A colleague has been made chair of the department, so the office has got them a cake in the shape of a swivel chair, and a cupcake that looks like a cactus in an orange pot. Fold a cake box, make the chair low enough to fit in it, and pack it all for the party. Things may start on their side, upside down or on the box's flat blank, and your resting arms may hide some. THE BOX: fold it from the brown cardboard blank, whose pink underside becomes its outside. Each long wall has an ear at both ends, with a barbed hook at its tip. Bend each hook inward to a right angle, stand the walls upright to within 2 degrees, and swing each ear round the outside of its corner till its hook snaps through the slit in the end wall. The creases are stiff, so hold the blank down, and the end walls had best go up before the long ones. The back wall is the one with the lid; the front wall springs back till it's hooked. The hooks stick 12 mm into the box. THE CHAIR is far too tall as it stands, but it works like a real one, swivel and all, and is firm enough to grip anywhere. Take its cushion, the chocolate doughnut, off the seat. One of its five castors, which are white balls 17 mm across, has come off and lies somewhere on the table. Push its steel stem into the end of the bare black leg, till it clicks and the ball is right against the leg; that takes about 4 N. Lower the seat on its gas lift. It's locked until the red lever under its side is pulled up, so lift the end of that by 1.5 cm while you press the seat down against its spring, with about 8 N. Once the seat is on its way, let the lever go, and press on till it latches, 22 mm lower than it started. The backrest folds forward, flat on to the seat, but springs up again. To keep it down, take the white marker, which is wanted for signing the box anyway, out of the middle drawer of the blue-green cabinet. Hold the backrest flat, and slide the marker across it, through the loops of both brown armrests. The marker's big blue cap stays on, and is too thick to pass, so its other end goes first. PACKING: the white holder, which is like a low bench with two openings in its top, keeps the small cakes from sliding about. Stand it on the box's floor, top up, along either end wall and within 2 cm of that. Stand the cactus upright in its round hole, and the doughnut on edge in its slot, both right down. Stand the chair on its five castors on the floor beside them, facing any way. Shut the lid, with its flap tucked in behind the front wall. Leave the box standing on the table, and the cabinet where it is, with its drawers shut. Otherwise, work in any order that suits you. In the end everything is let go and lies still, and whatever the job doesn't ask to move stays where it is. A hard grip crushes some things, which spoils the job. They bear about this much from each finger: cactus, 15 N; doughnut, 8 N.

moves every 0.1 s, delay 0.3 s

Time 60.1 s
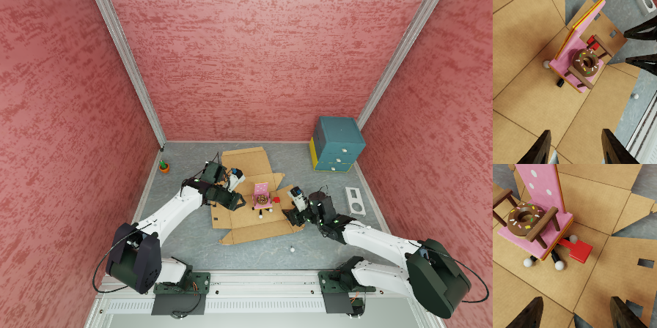C550 R548694352446562557575505566059 L498680351561577518566464434052

R487487500508459513500 L520506510513516522500
R489486501508459513500 L520506510513516522500
R490490499506460513500 L518506510513515521500
R491492498504461514500 L515507509512515521500
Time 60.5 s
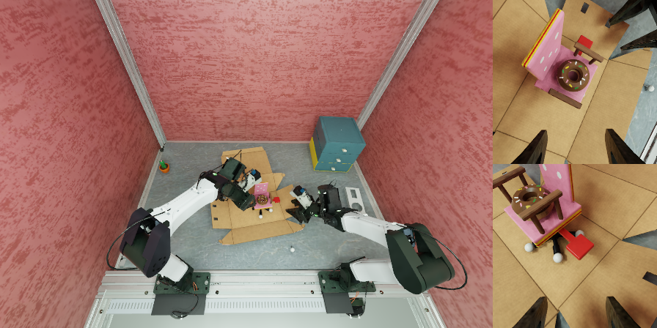C550 R550698356431559541554506584052 L507680353550585517556483419057

R491493497503462514500 L509508508511513519505
R492493497501464515500 L505509508509511517505
R493491495500467515500 L502510507508509515500
R495489491498471515500 L502509507507508513500
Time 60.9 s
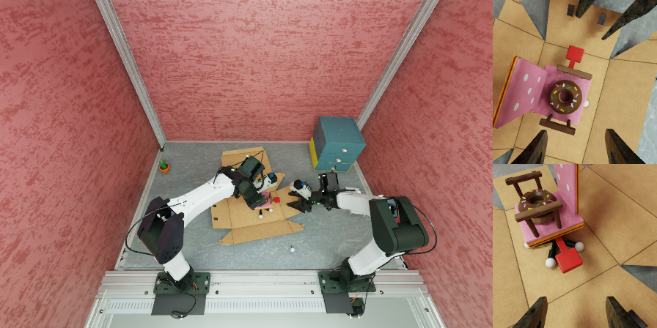C550 R550698364419555521526501597052 L516681354540590519542500409058

R496488487496476515500 L502508506506507512500
R496485481494484514500 L500506505505504509500
R496484478492491513500 L499508505505505509500
R496482479491496513500 L497511505505505510500
